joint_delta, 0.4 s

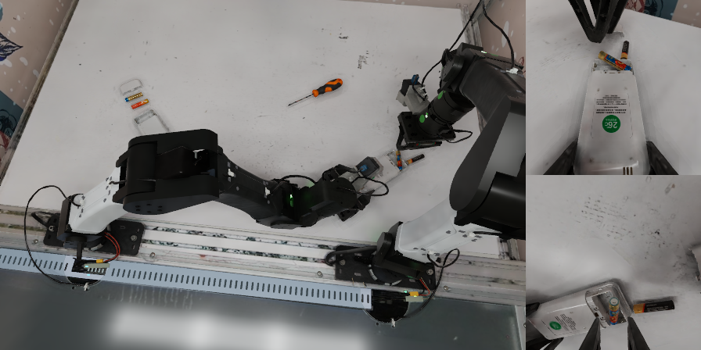R joints -12 92 60 -60 -7 -26, 260 -339 56, -1 13 -99, 24 -96 -13, 22. L joints -79 135 77 30 -25 -13, 178 -255 13, 57 -70 -44, -78 -62 -1, 55. Camera -114 -67 719, 38 4 -93, 11 -99 0

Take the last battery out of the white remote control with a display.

R499521480520499495499 L500500500500500500490
